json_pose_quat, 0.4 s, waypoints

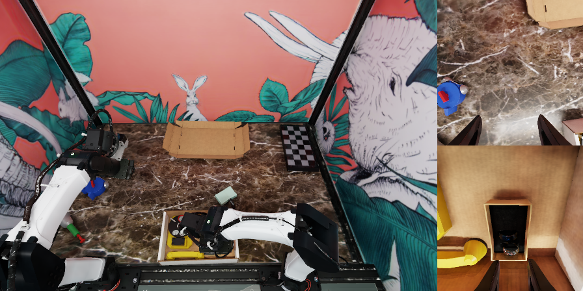R 90 -54 57, 4 -1 -100, 1 -100 1, 29. L 324 278 193, 49 -3 -87, -14 -99 -4, 64. Camera -126 -58 870, 64 -1 -77, -1 -100 0
{"right": {"position": [0.090, -0.054, 0.057], "rotation": [0.005, 1.000, 0.006, 0.022], "gripper": 0.029}, "left": {"position": [0.324, 0.278, 0.193], "rotation": [0.001, -0.965, 0.072, -0.251], "gripper": 0.064}}

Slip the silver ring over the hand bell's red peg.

{"right": {"position": [0.092, -0.048, 0.049], "rotation": [-0.003, 1.000, 0.006, 0.025], "gripper": 0.028}, "left": {"position": [0.329, 0.270, 0.193], "rotation": [-0.020, -0.963, 0.084, -0.257]}}
